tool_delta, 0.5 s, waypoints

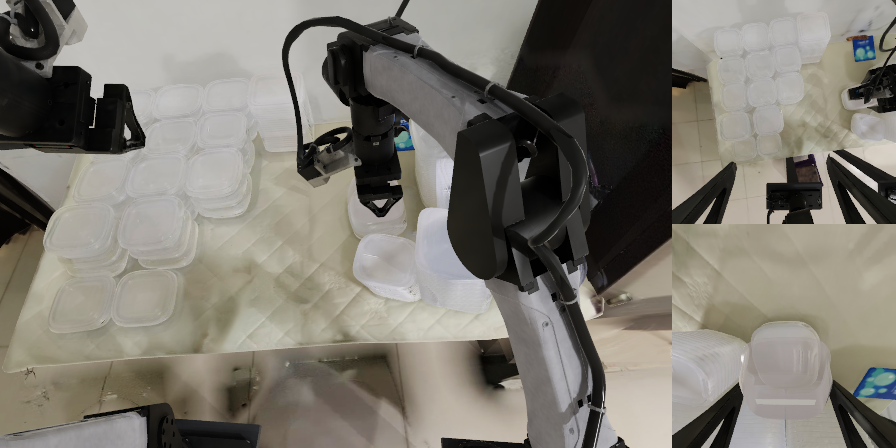R 41 513 405, 6 100 -2, -9 2 100, 85. L -266 281 301, 2 88 47, 100 1 -6, 92. Camera 597, -4 83 55, 100 5 0

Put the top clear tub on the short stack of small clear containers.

R519449423494506522494 L500500500
